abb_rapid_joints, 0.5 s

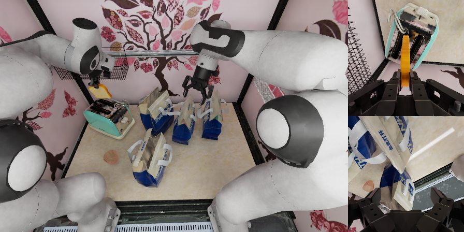R joints 27 -10 -17 -118 19 89 2, 400 -151 372, -38 31 -87, -63 -78 0, 85. L joints 15 -21 -18 -129 15 122 38, 503 327 400, 23 32 -92, -97 7 -23, 12. Camera -133 -54 881, 65 -1 -76, -2 -100 -1
T_ROB_R: MoveAbsJ [26.9,-10.1,-17.2,-117.9,18.9,88.5,1.8], vmax, fine, tool0;
T_ROB_R: g_MoveTo 85.0;
T_ROB_L: MoveAbsJ [14.9,-21.0,-17.6,-129.0,14.8,121.5,37.8], vmax, fine, tool0;
T_ROB_L: g_MoveTo 12.0;

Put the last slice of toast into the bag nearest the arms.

T_ROB_R: g_MoveTo 84.7;
T_ROB_L: MoveAbsJ [14.9,-25.1,-25.6,-123.6,10.6,101.1,16.1], vmax, fine, tool0;
T_ROB_L: g_MoveTo 0.0;
